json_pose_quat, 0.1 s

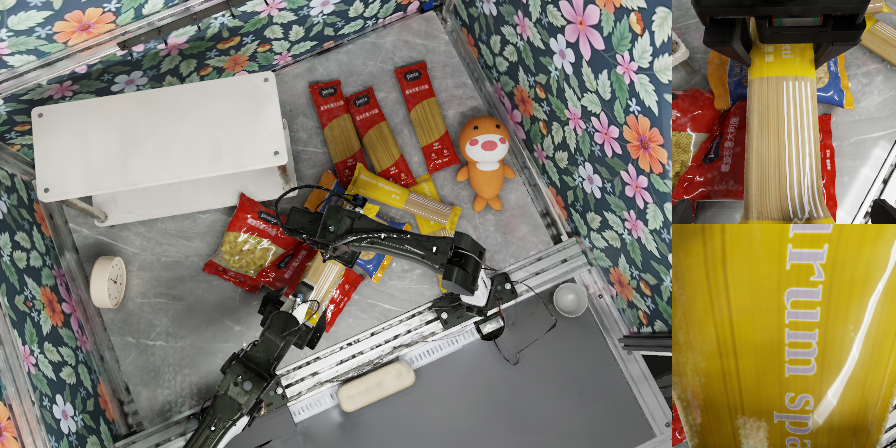R 236 -40 161, -3 -1 -100, -80 -60 3, 65. L 151 77 229, 42 -58 -70, -81 -59 0, 95. Camera 51 44 1524, 17 -7 -98, -41 -91 0
{"right": {"position": [0.236, -0.040, 0.161], "rotation": [0.009, 0.895, -0.445, -0.011], "gripper": 0.065}, "left": {"position": [0.151, 0.077, 0.229], "rotation": [0.179, 0.821, -0.417, 0.346], "gripper": 0.095}}

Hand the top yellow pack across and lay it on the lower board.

{"right": {"position": [0.239, -0.041, 0.168], "rotation": [-0.002, 0.892, -0.453, -0.001], "gripper": 0.045}, "left": {"position": [0.166, 0.055, 0.201], "rotation": [0.178, 0.830, -0.416, 0.327]}}
